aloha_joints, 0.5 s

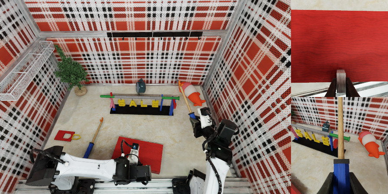R joints -29 41 38 -27 -45 -22, 263 -316 250, 88 32 -34, 34 -94 1, 24. L joints -88 95 62 -49 -27 -73, 90 -7 84, 47 -12 -87, -21 -98 1, 14. Camera -124 -61 882, 65 -1 -76, -1 -100 0
[-1.535, 1.652, 1.086, -0.856, -0.477, -1.282, 0.16, -0.506, 0.714, 0.669, -0.473, -0.780, -0.381, 0.27]

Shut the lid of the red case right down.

[-1.538, 1.686, 1.084, -0.844, -0.466, -1.294, 0.12, -0.506, 0.714, 0.669, -0.473, -0.780, -0.381, 0.00]
